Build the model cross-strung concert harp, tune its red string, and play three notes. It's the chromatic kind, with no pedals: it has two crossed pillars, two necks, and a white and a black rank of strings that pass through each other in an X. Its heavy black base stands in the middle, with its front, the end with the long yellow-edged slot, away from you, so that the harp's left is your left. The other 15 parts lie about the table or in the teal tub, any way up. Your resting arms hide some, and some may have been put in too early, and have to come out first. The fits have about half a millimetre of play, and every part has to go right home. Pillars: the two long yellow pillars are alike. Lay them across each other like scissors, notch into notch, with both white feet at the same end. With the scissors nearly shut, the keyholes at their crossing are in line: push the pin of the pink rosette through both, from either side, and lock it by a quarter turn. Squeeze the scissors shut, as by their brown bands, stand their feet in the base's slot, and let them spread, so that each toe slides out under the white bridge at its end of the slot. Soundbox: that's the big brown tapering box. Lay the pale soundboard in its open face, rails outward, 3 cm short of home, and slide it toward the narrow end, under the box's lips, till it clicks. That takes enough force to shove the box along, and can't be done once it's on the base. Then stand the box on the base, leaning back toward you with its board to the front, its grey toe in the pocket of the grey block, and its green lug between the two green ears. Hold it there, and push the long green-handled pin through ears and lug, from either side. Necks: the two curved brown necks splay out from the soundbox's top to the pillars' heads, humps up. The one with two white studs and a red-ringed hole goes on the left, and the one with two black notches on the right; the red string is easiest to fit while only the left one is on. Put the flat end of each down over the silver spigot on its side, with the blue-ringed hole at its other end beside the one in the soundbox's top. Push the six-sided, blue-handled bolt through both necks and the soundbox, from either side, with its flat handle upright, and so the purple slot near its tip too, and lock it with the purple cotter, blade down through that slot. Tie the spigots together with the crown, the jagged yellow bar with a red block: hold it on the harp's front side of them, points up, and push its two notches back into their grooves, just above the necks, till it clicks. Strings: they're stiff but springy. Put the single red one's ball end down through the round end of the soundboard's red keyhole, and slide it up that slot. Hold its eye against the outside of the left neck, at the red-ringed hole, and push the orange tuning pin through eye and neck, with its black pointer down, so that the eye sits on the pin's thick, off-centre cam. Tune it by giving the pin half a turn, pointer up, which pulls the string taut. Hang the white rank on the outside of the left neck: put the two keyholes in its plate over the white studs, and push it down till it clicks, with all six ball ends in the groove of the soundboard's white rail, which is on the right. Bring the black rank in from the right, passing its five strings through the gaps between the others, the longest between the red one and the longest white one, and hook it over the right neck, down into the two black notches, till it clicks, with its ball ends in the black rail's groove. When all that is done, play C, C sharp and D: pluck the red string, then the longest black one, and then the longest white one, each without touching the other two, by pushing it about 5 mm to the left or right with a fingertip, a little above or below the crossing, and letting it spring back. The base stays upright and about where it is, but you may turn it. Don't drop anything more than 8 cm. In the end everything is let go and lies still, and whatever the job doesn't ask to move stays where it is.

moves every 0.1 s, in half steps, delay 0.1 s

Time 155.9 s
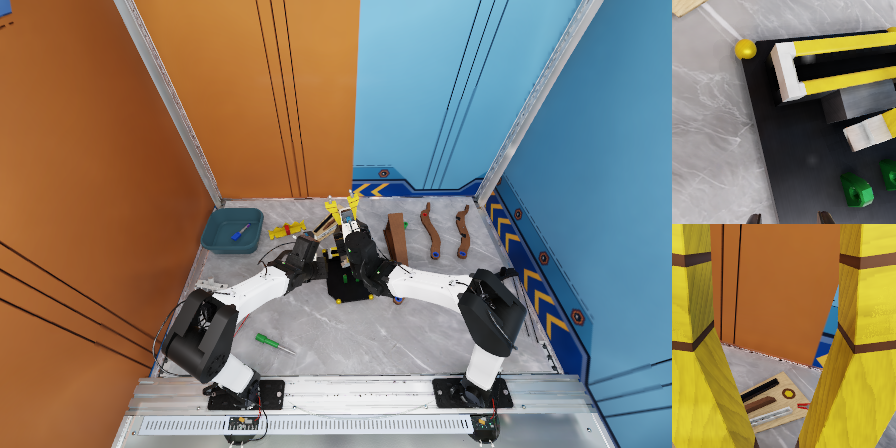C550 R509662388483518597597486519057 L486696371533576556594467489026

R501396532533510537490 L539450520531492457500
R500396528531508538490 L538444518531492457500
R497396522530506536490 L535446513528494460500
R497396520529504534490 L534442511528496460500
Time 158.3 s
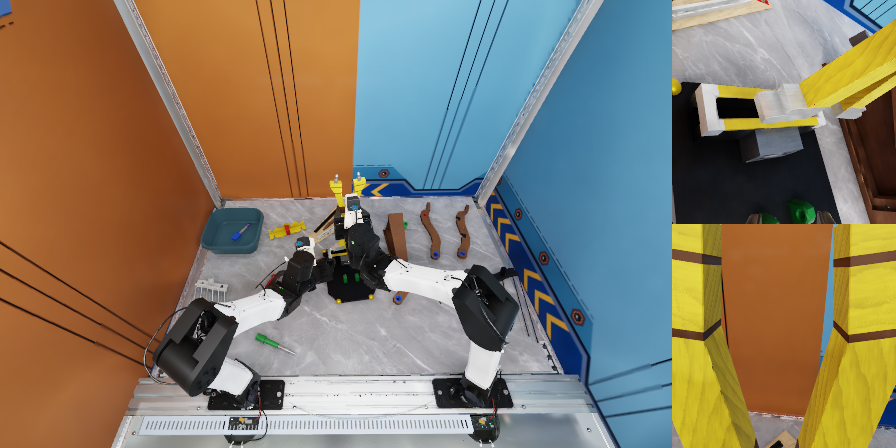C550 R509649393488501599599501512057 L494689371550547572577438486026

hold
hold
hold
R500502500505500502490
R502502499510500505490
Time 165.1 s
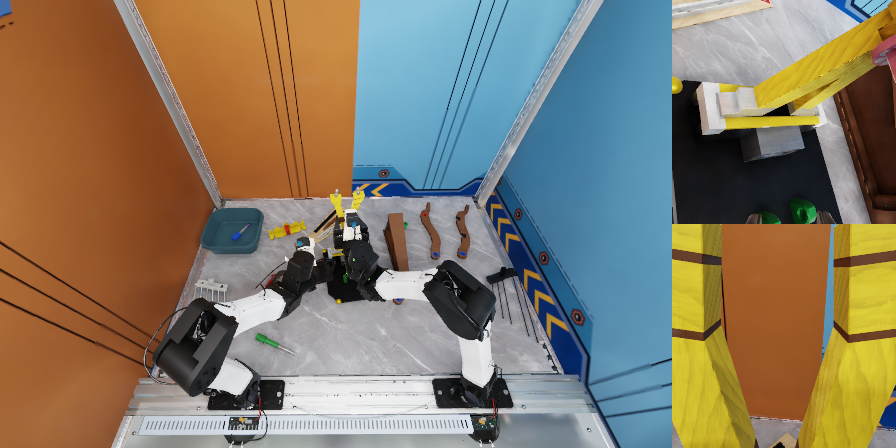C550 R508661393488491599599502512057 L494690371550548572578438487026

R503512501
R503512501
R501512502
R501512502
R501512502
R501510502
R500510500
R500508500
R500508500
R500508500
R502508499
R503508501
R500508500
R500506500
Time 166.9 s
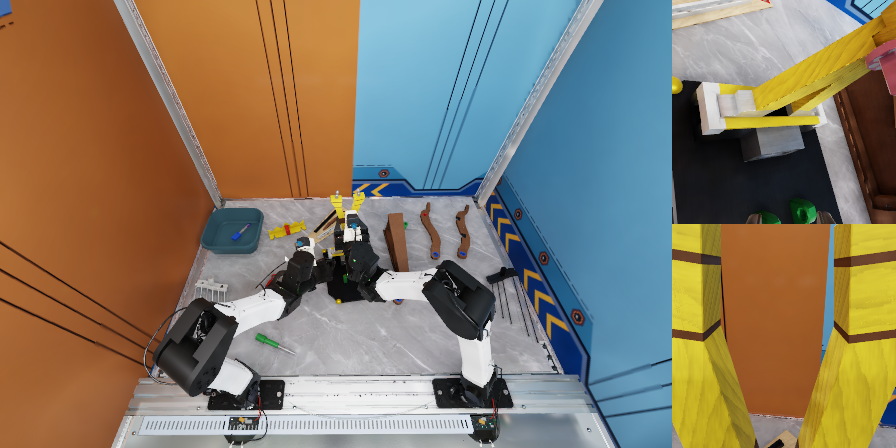C550 R509662393488491599599501512057 L494690371550548572578438487026

R500506500
R501508502500500500490
R501512502
R501514504
R501512504
R503508503
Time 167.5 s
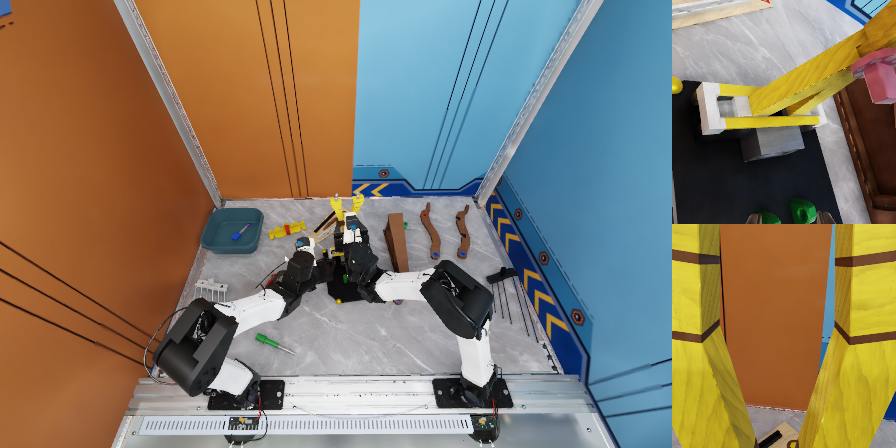C550 R509665394488493599599500512057 L494690371550548572578438487026

R501502504504500505490
hold
hold
hold
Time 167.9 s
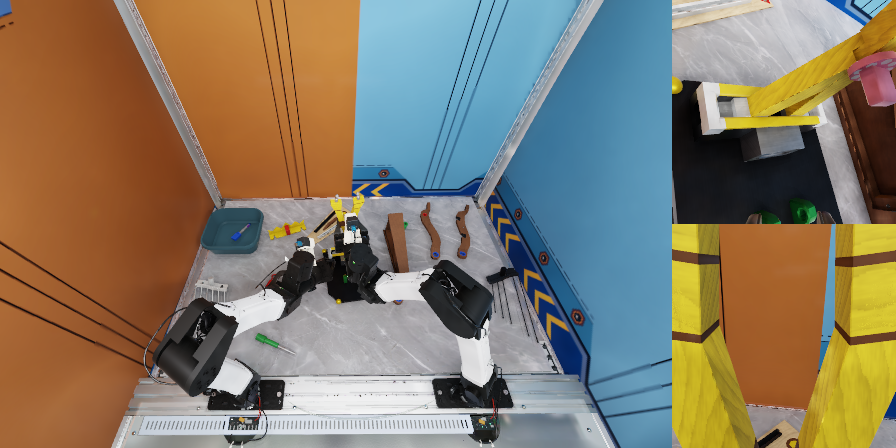C550 R509665393488493599599500512057 L494690371550548572578438487026

R499500503503500503538
R499500503503500503538
R498500501503498503532
R500484500504498505500
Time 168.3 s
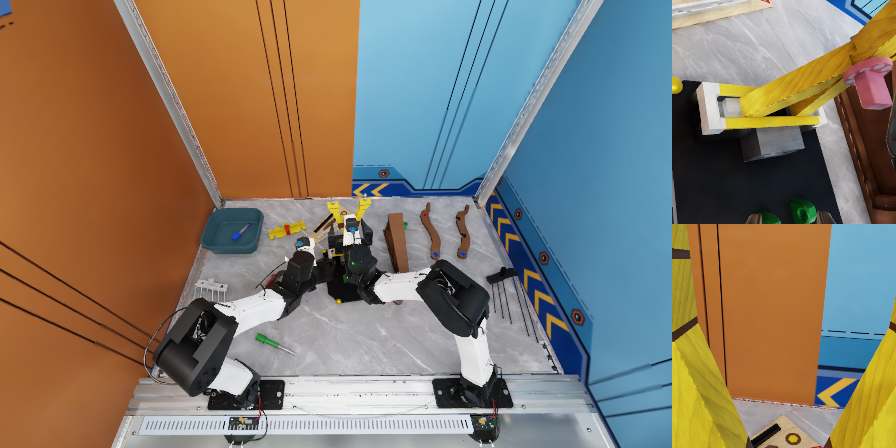C550 R509668394489494599599499511093 L494690371550548572578438487026

R501472497506498506500
R501472497506498506500
R501474497505498507500
R501478497504500505500
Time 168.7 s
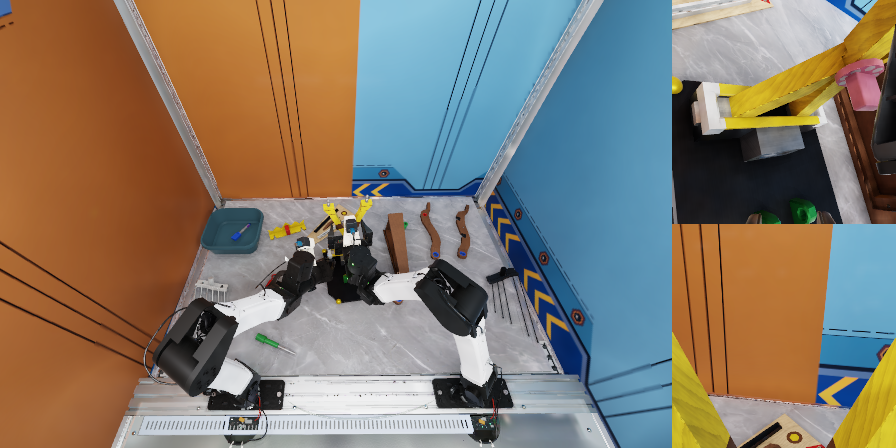C550 R508668394488493599599499512094 L494690371550548572578438487026

R501482497
R502482499
R502484499
R502484499
R502486499
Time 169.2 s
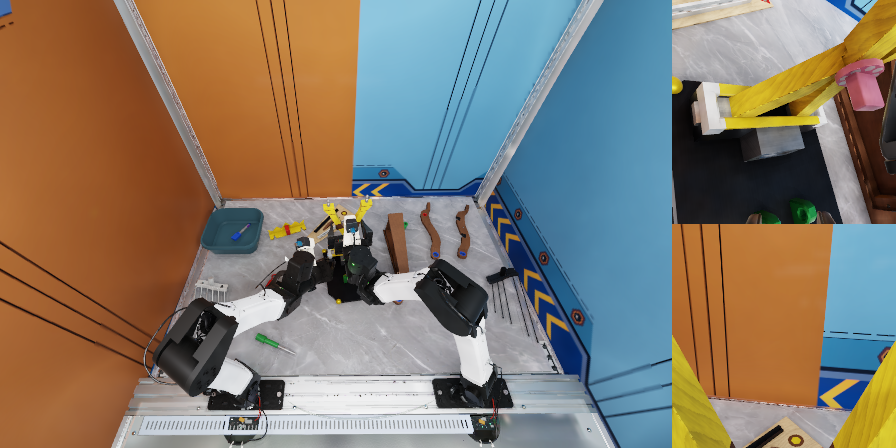C550 R508668394488493599599500512094 L494690371550548572578438487026

R502490499
R500494500
hold
hold
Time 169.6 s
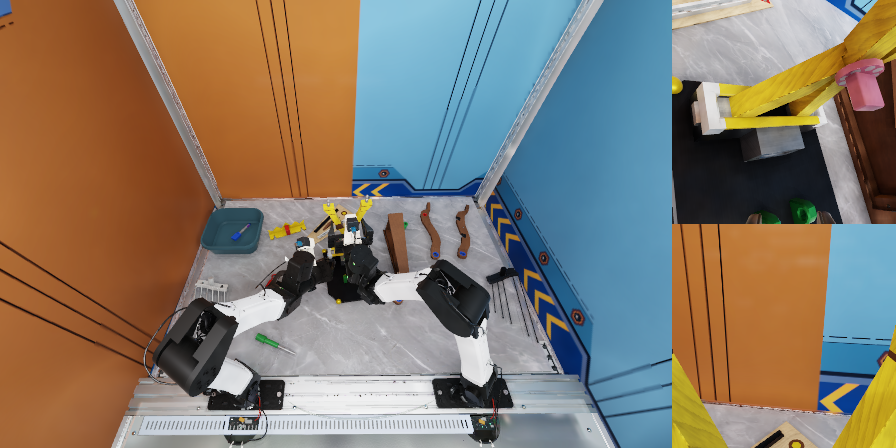C550 R509666393488492599599501512094 L494690371550548572578438487026

hold
R504500482 L487512494491494503529
R510498462501502502500 L474526488479490506529
R514502446 L455536482468482505516
R514508433 L443536478462476505500
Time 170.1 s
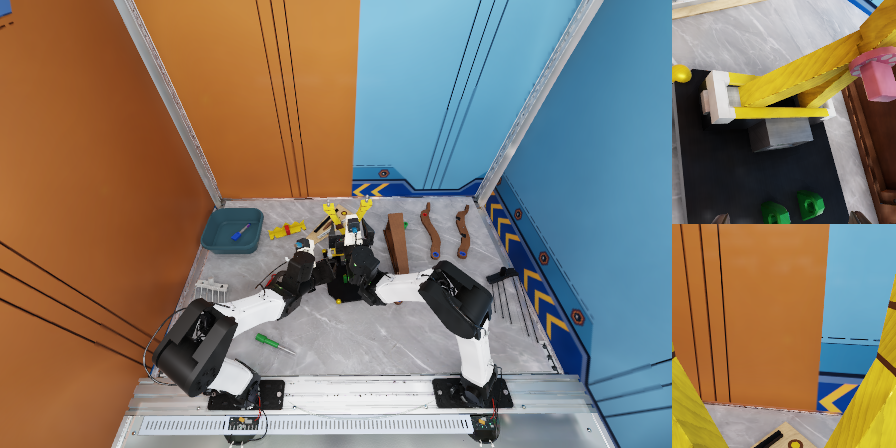C550 R509665391488491599599501512094 L492692369549552570579439491054

R510516435 L432530476459470504500
R509520437497502497500 L428526471457468505500
R511518460 L426520465457466505500
R511514479 L425518459455464506500
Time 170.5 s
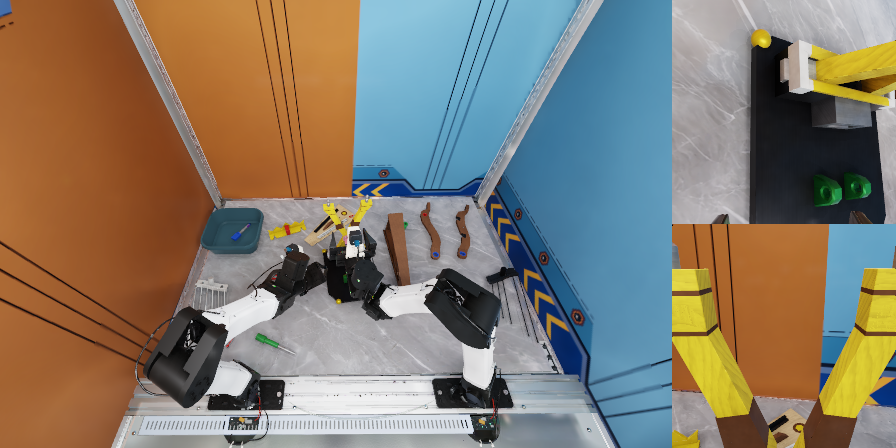C550 R509665382487491599599503513094 L484697366540565565580441509054

R511510494 L425518451453464506500
R507516495 L423518445454462508500
R508516497 L419518436454462508500
R506514498 L421516429452462509500
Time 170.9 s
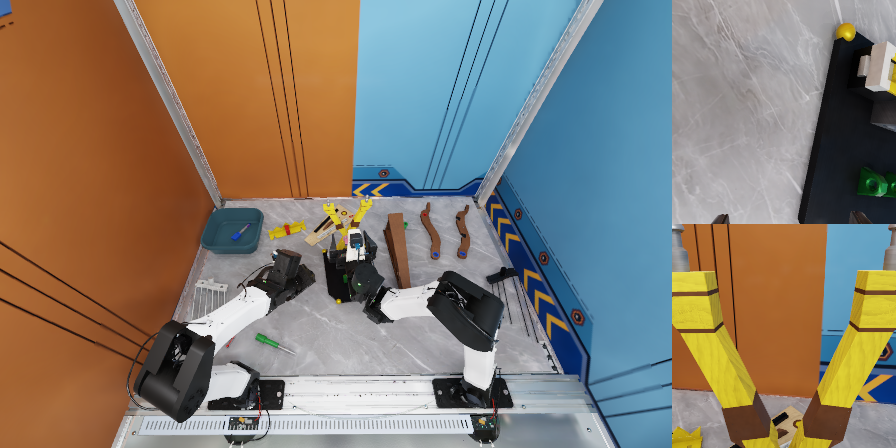C550 R510665379488491599599503513094 L472699359527579556578448536054

R504512499 L421510422453460511500
R500506500 L423506417453460511500
R500504500 L444504433465470509500
R500504500 L444504427463470509500
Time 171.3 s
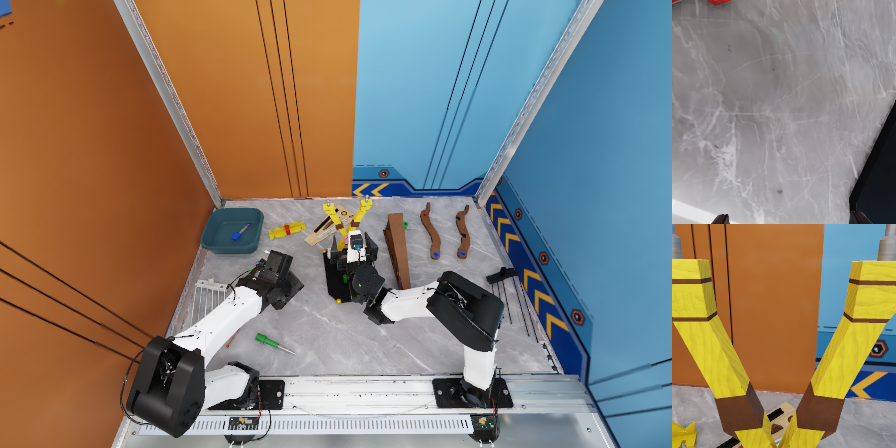C550 R511666379488492599599501512094 L462699350516588544571459557054

R498504501 L442500421461470510500
R498504501 L449498436467474510500
L448492427468472512500
L446492415464470511500
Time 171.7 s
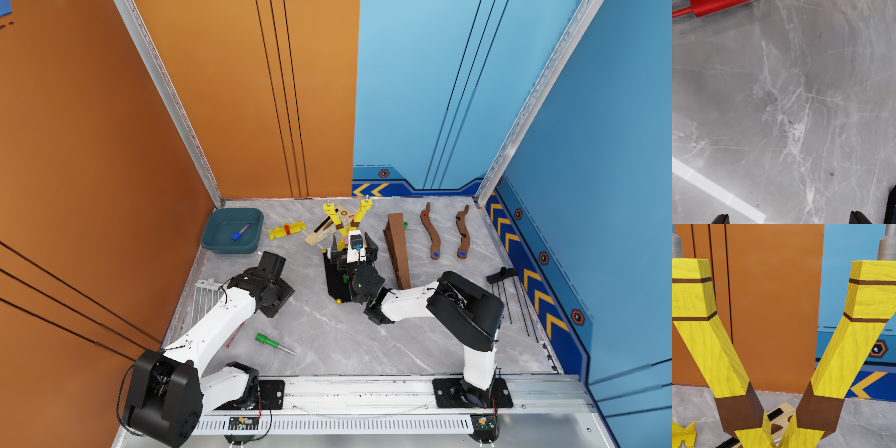C550 R511666379488492599599501512094 L456699342510594533565469570054

L451492424467472510500
L450488420466470512500
L453488419466472512500
L453488419466472512500
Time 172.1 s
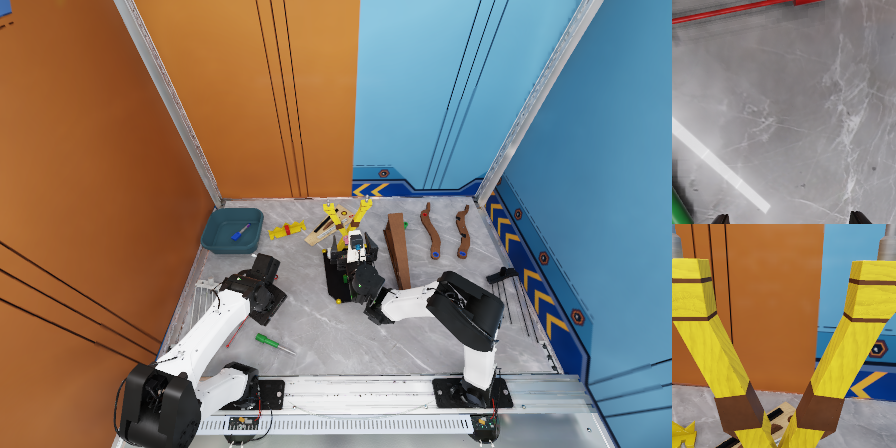C550 R511666379488492599599501512094 L451698334505597524558477578054

L463490435474478510500
L467490440476482509500
L471488444477484508500
L473488448478484510500
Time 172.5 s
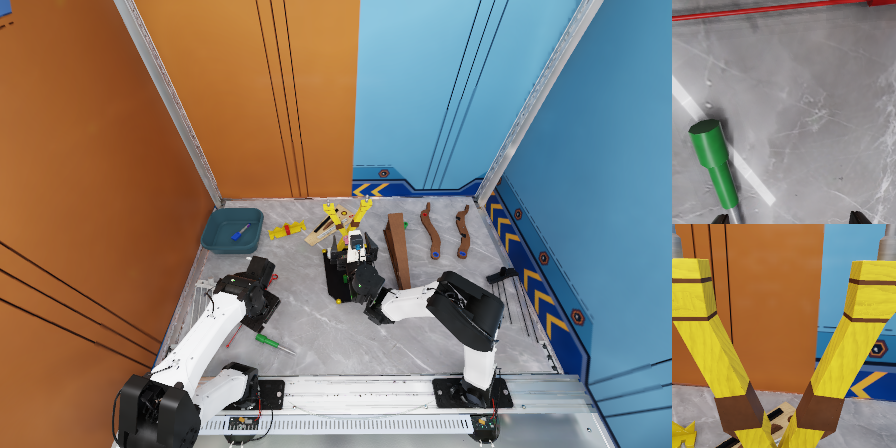C550 R511666379488492599599501512094 L446696326500599515550487586054

L476488451480484509500
L477490453480486509500
L479490459482488509500
L478488463484488508500
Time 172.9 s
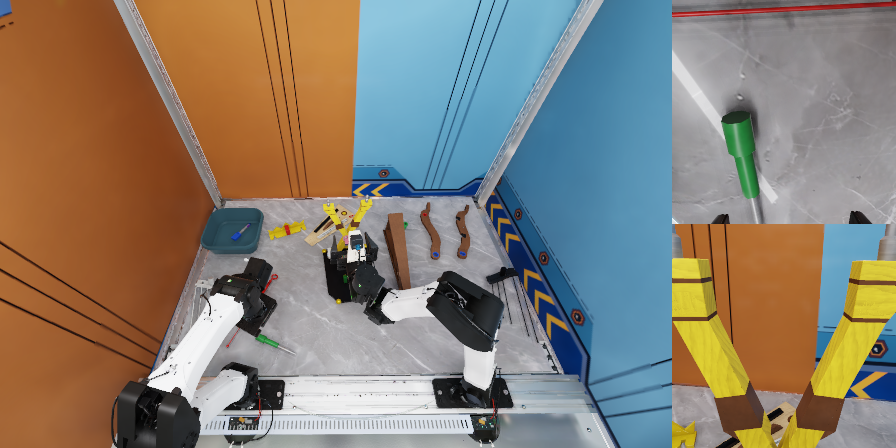C550 R511666379488492599599501512094 L445695323498599511546491588054

L478488463486488507500
L477486461486488507500
L480488463486488507500
L484490468486490507500
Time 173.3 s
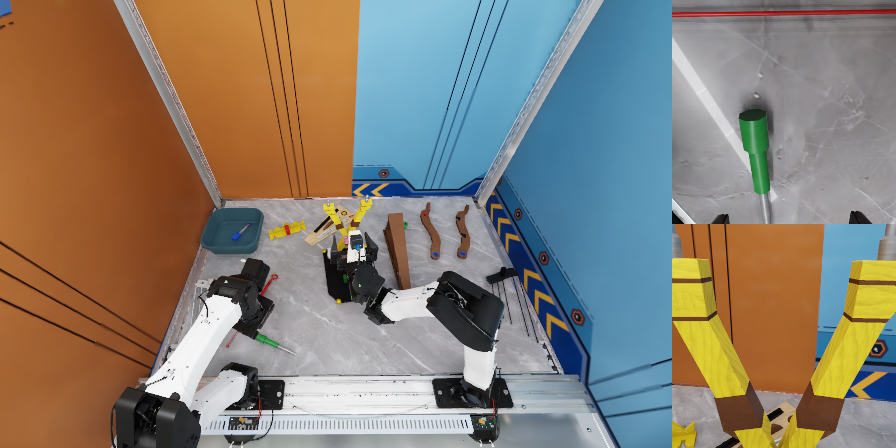C550 R511666379488492599599501512094 L443694321498599510543492590054

L486494473486492507500
L487494475488494507500
L487494477488494507500
L487494477488494507500
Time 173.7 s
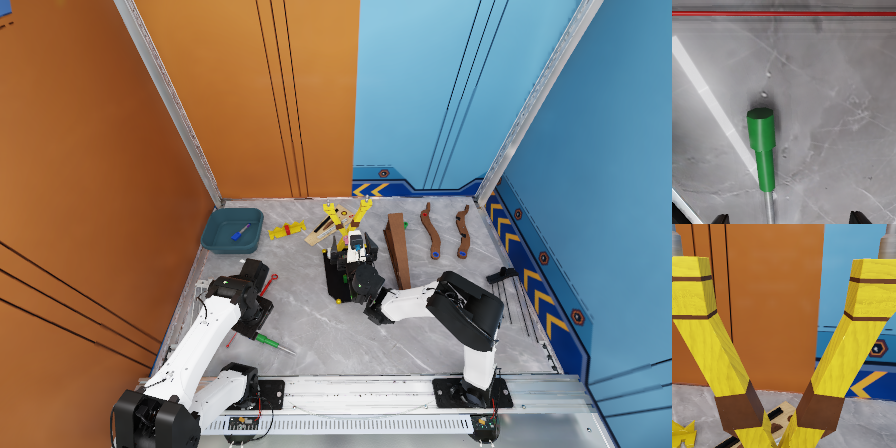C550 R511667379488492599599501512094 L443693320497600509542493591054

L490496478487496505500
L491500480489496504500
L495502485492498503500
L497500492
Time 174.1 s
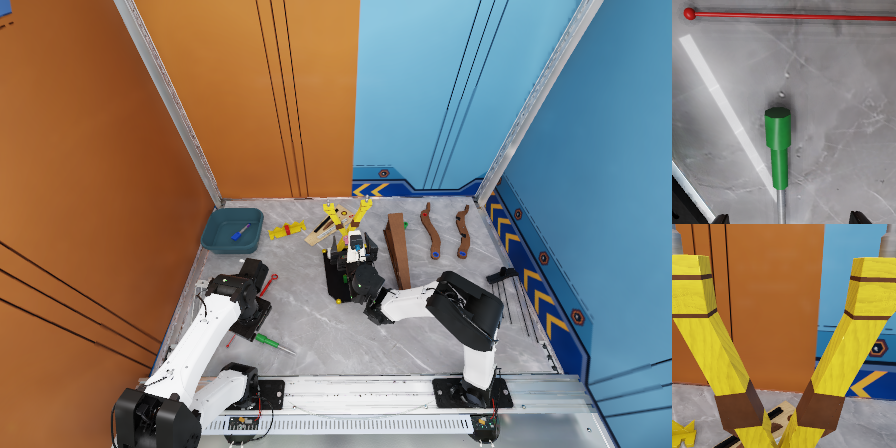C550 R511667379488492599599501512094 L442693318495600505540498592054

L499500498
hold
hold
hold
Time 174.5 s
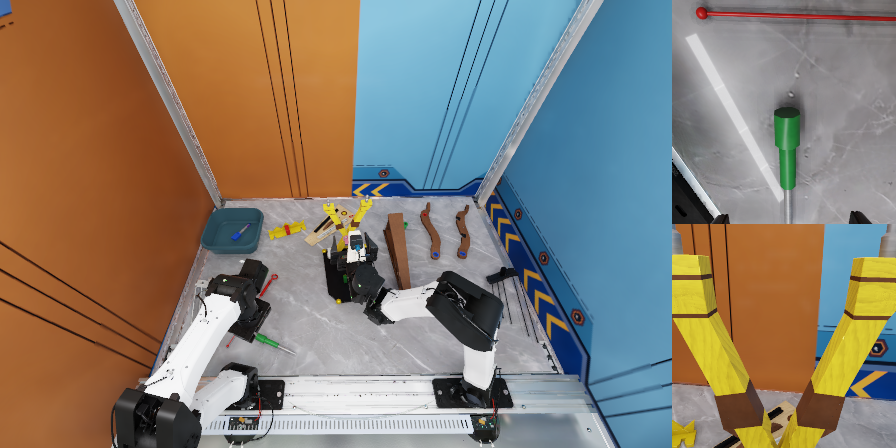C550 R511667379488492599599501512094 L441693317494600503540499592054

L502520510504502499500
L502540518508502497500
L500562517508500497500
L497574514
L498566511504502499500
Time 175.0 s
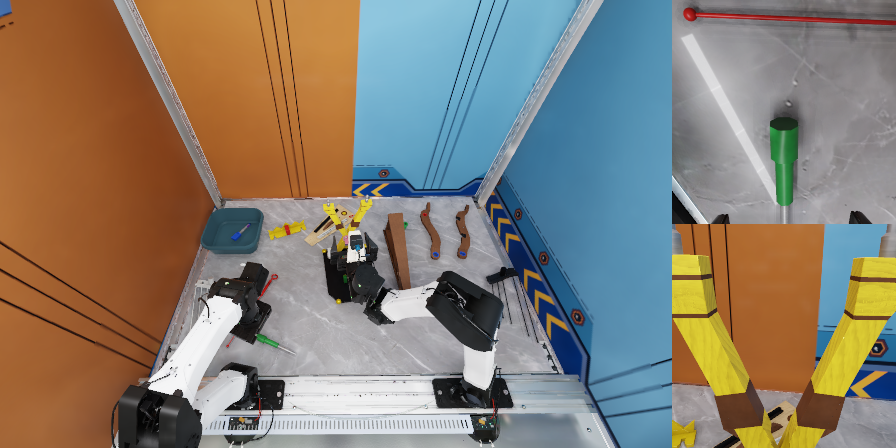C550 R511667379488492599599501512094 L441698317494600504538499592054

L500558511501504497500
L500546513
L502538510
L503534508506504498500
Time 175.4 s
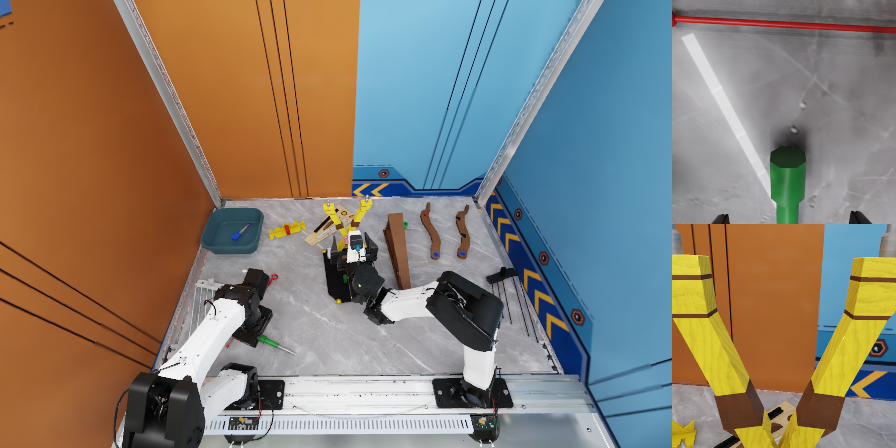C550 R511667379488492599599501512094 L440706318494600503538500593054

L502534506506504498500
L501534504
L502530506
L502526506
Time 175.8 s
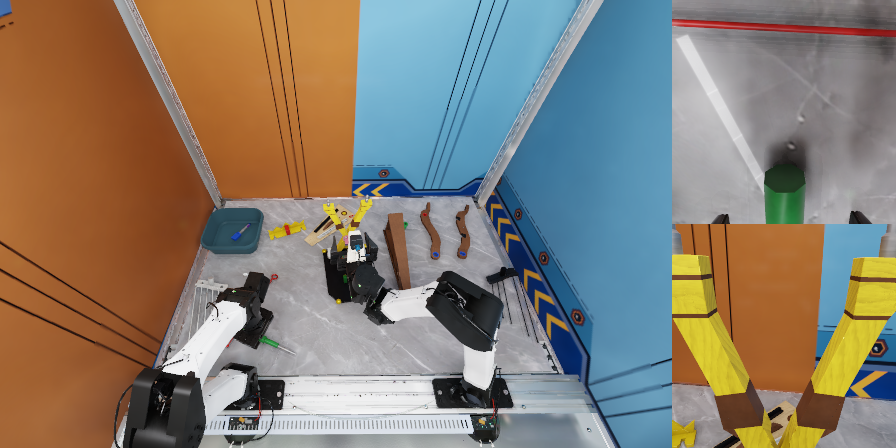C550 R511667379488492599599501512094 L440710318494600504538499592054

L501526502499502498500
L501526496
L499528492
L502522493
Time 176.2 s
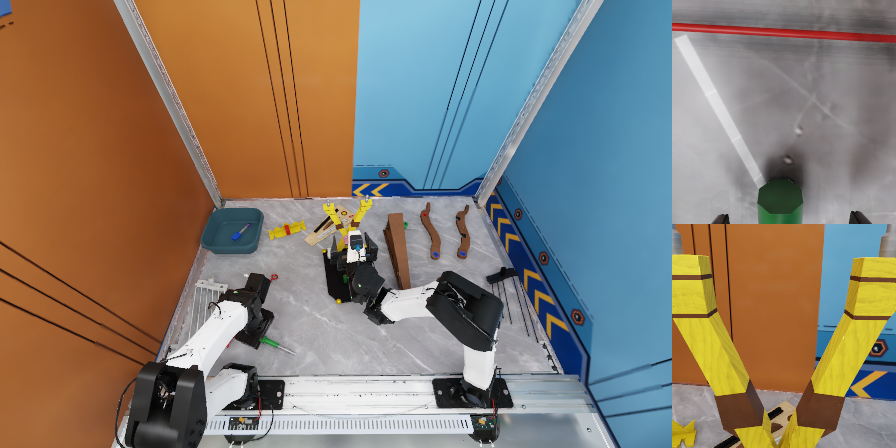C550 R511667379488492599599501512094 L440713318494600504538499593054

L501516497
L502512499
L501512497
L502512495
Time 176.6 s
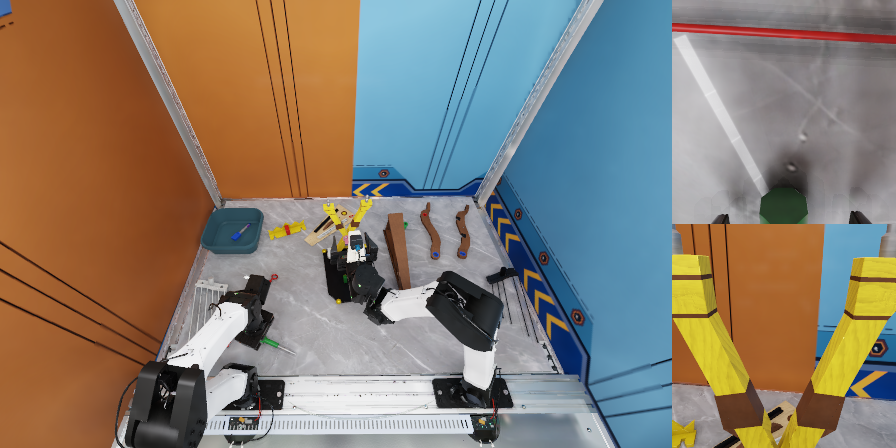C550 R511667379488492599599501512094 L440714318494600504537498593054

L502512495
L502508495
L502504499
hold
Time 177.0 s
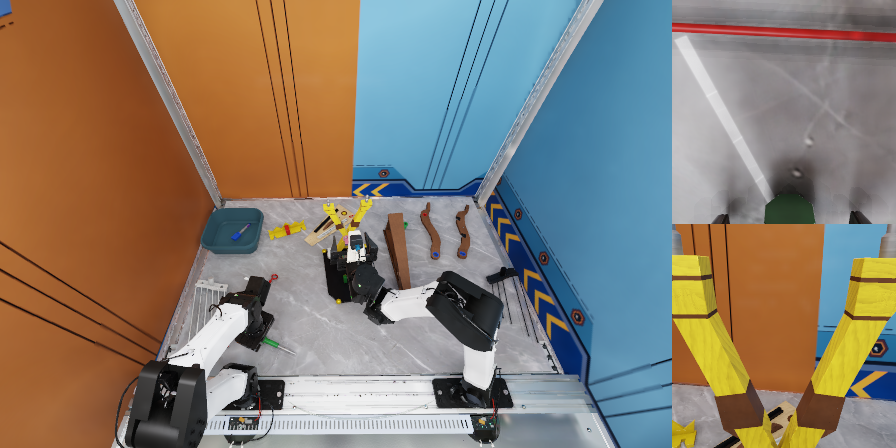C550 R511667379488492599599501512094 L439715318494600504538499592054

hold
hold
hold
hold
